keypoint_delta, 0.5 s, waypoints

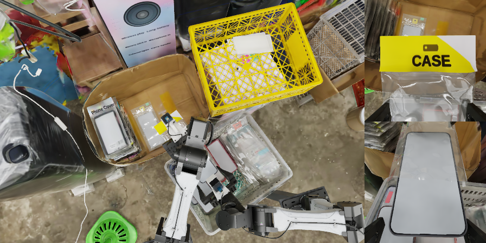R 96 951 -20, -54 47 70, 79 -2 62, 94. L -12 907 124, -26 89 38, 80 -2 60, 83. Camera 1857, 0 98 19, 100 0 0

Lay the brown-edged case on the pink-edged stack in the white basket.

R492490511501499501501499501 L500500500492500494508500506
